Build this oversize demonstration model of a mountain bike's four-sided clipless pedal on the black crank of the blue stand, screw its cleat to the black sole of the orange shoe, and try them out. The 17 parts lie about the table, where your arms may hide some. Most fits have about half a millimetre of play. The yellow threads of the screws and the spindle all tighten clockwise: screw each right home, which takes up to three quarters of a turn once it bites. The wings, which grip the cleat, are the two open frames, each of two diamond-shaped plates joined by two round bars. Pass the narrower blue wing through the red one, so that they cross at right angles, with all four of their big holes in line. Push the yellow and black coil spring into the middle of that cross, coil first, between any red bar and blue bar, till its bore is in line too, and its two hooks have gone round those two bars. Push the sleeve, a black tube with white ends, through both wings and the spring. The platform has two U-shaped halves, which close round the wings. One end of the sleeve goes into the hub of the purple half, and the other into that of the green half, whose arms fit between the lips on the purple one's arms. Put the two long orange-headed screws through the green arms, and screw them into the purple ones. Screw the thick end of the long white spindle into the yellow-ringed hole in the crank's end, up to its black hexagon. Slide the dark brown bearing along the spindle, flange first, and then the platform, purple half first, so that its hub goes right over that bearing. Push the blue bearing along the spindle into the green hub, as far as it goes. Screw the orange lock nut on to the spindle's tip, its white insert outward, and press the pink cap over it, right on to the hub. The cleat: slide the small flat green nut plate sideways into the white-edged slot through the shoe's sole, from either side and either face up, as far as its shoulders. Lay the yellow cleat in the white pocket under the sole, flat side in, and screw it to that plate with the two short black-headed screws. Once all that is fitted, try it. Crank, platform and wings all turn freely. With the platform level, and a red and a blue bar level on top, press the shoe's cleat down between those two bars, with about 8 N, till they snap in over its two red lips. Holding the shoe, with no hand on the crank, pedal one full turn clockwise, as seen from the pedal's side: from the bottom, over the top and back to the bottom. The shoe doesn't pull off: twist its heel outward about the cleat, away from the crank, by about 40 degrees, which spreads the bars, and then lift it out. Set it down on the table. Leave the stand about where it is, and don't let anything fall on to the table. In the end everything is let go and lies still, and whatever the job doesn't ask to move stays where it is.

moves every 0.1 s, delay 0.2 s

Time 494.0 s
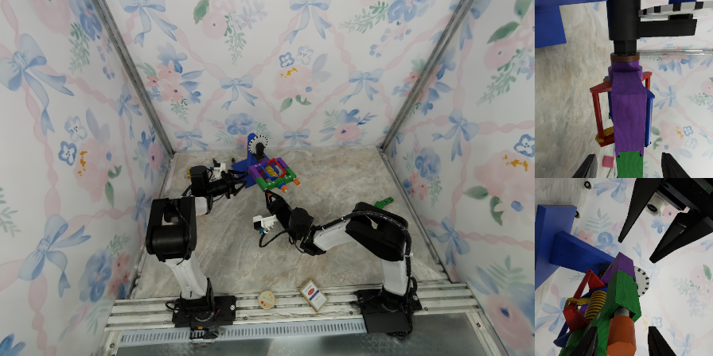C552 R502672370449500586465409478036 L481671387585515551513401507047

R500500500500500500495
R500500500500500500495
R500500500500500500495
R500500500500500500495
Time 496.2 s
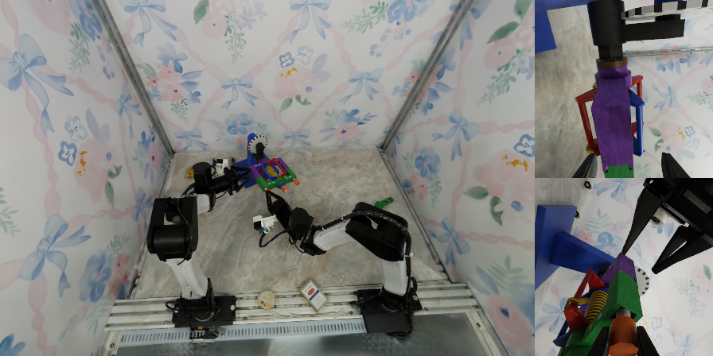C552 R502672370449500586465409478020 L484668390585514551515401503047

L511518505493500500500
L512516505494500500500
L512514506495500499500
L512514506495500499500
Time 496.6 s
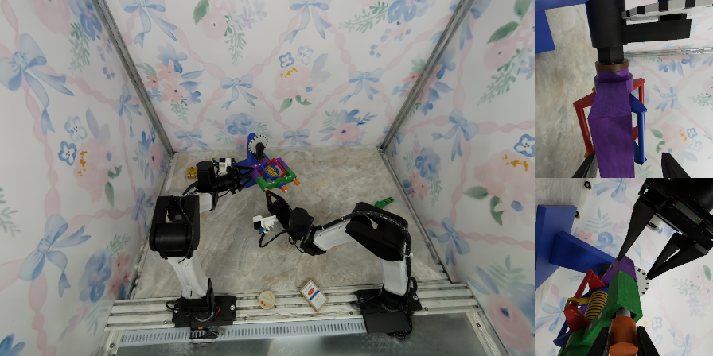C552 R502672370449500586465409478020 L486669391584515551516401504047

L510514505495500499500
R499499498 L509511503496500499500
L506510502496500499500
L505510502496500499500
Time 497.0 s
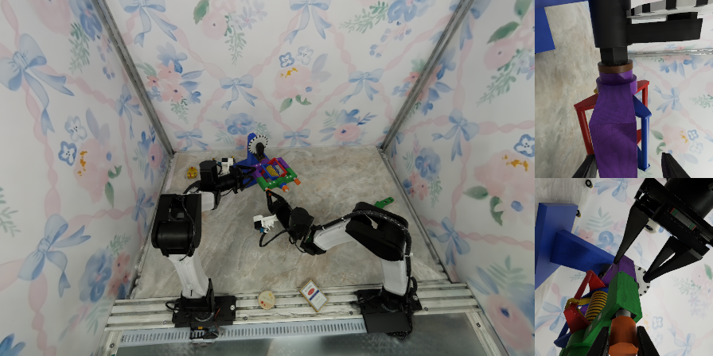C552 R502672370449500586464409479020 L488670392584516551516401505047

L505510502496501499500
L505510502496501499500
L504509501497500500500
L503507500
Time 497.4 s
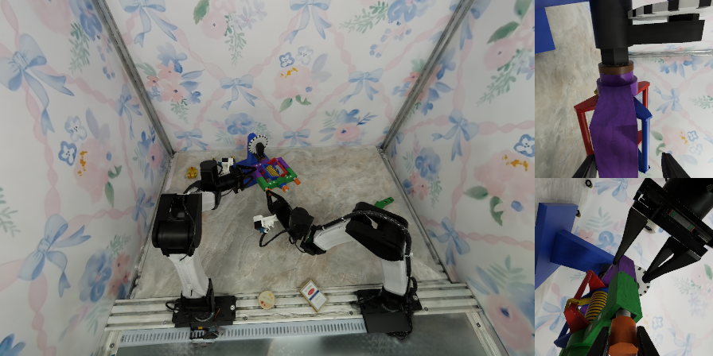C552 R502672370449500586464409479020 L488671393584516551515401506047

L501503500
L500502500
L500502499
L500502499
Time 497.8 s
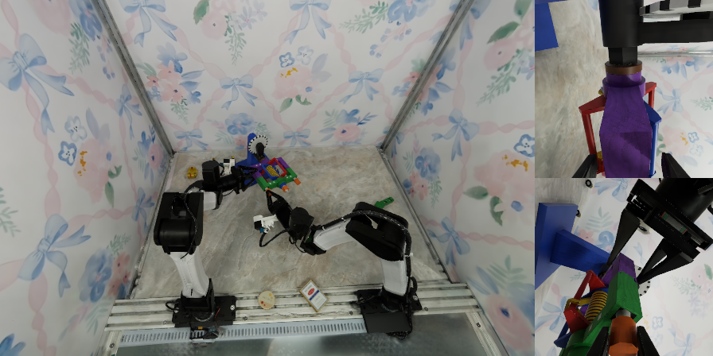C552 R502672370449500586464409479020 L489672393584517551515401508047

hold
L500502499
L500502499
L500502499
L500502499
L500502499
hold
L500501499499501500495
L500501499499501500495
L500501499500501500490
L500501499500501500490
L500501499500501500490
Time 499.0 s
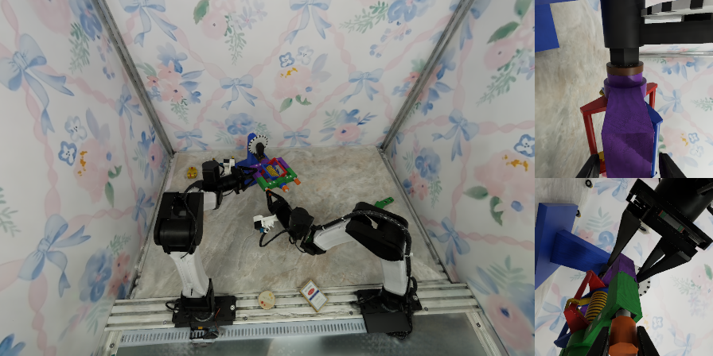C552 R502672370449500586464409479020 L489672393584517551515402508042

L500500499500500500490
L500500499500501500490
L500500499500501500490
L500500499500500500490
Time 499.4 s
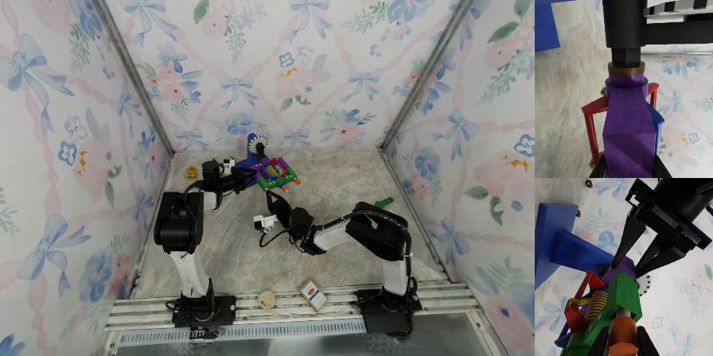C552 R503672370449500586464409479020 L489673393584517551515402509028

L500500499500501500495
L500500499500501500495
L500500499500500500495
L501499499500501500505
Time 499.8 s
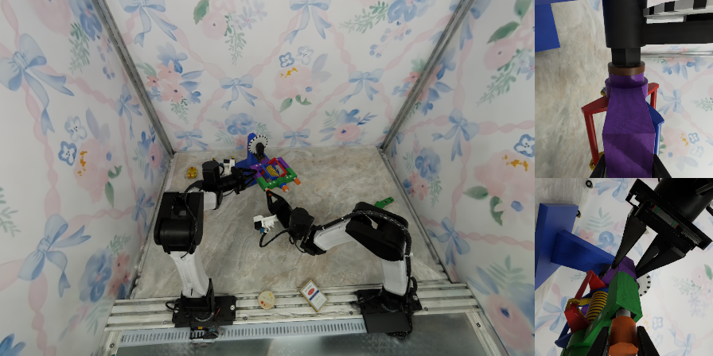C552 R503672370449500586464409479020 L489673393584517551515402508028

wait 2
R500499502
R499499503
R499499504
R497499504
R497499503
R497499503
R497499503
R497499503
R497499503
R497499503
R497500503
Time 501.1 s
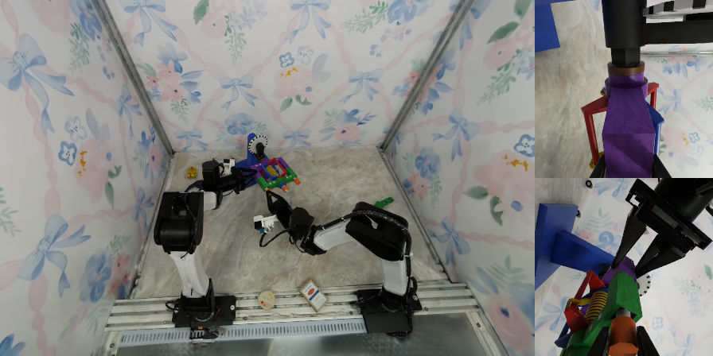C552 R503672370449500586464409479020 L489673393584517551515402508028

R498500502
R498500502
R498500502
R499500502
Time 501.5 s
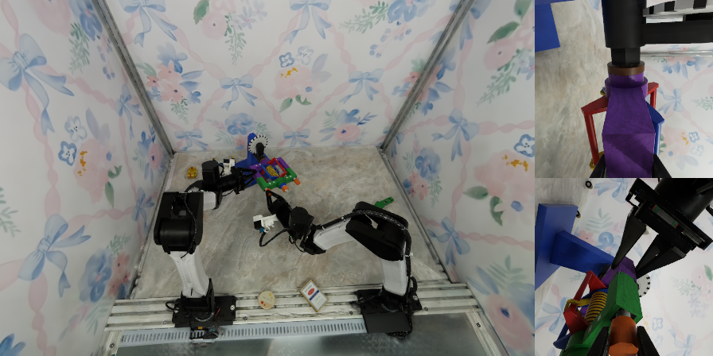C552 R502672371449500586464409479020 L489673393584517551515402508028

hold
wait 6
R499500502488499520500
R499500502478499540500
R499500502469498557500
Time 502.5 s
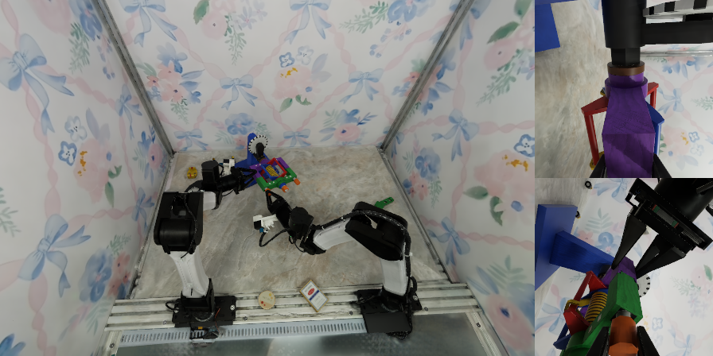C552 R502672371448500586466408479020 L489673393585517551515402508028

R499500503464498565500
R499500503462498570500
R499500503461498572500
R499500503460498573500
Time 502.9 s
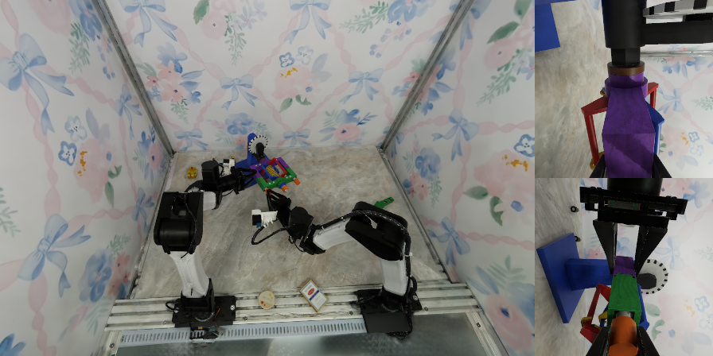C552 R502672371448499586514401508020 L489673393585517551515402508028

R499501503460497574500
R499501503460497574500
R499501503459497574500
R498502503459497574500
